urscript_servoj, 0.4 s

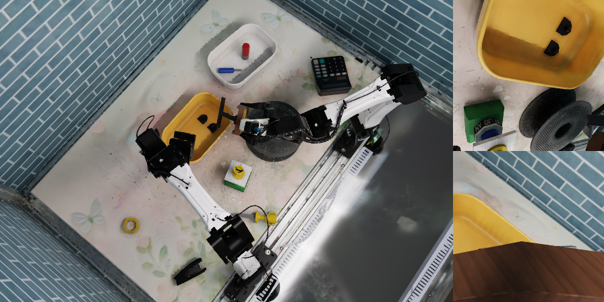R joints 56 80 43 13 39 -17, 307 -35 203, 92 25 -31, 38 -78 50, 84. L joints -11 108 104 -74 28 -41, 369 146 193, 7 -49 -87, 43 -77 47, 93. Camera 72 344 1417, 17 -21 -96, -79 -62 0
servoj([0.9837, 1.3920, 0.7570, 0.2355, 0.6827, -0.2948]) # right
rq_move(26) # right
servoj([-0.1989, 1.8897, 1.8076, -1.2945, 0.4857, -0.7199]) # left
rq_move(2) # left

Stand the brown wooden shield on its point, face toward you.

servoj([0.9111, 1.5861, 1.0641, 0.0058, 0.6283, -0.1492]) # right
rq_move(140) # right
servoj([-0.0961, 1.9803, 1.8489, -1.3099, 0.3608, -0.6299]) # left
rq_move(0) # left
